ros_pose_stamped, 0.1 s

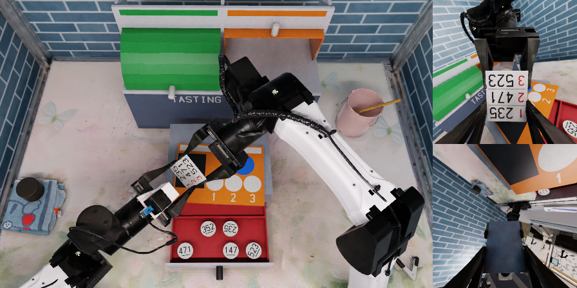R 257 43 265, -34 74 -58, -67 -63 -40, 59. L 245 72 240, 69 -73 -1, -67 -63 -41, 59. Camera 2 -4 867, 45 1 -89, 1 -100 -1
right_pose: {position: {x: 0.2570, y: 0.0433, z: 0.2655}, orientation: {x: -0.848, y: 0.269, z: 0.309, w: 0.337}}
right_gripper: {position: 0.0591}
left_pose: {position: {x: 0.2450, y: 0.0720, z: 0.2404}, orientation: {x: 0.579, y: -0.410, z: 0.691, w: 0.138}}
left_gripper: {position: 0.0589}

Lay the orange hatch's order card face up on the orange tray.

right_gripper: {position: 0.0557}
left_pose: {position: {x: 0.2450, y: 0.0719, z: 0.2402}, orientation: {x: 0.578, y: -0.410, z: 0.692, w: 0.138}}
left_gripper: {position: 0.0554}
